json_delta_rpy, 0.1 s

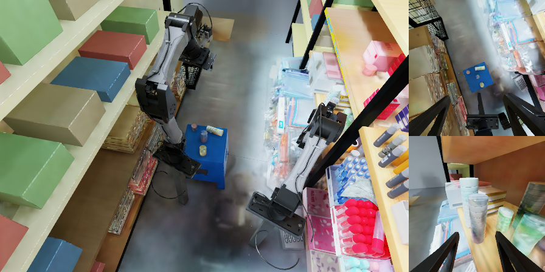R 562 -262 541, 99 -13 -3, -13 -99 1, 64. L 277 273 784, 50 -1 -87, 0 -100 2, 92. Camera -384 -143 1321, 53 31 -79, 52 -85 0

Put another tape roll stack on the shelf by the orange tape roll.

{"right": {"position": {"x": -7.8, "y": 7.0, "z": -0.9}, "rotation": {"roll": -0.4, "pitch": 1.0, "yaw": 1.9}, "grip": 0.71}}
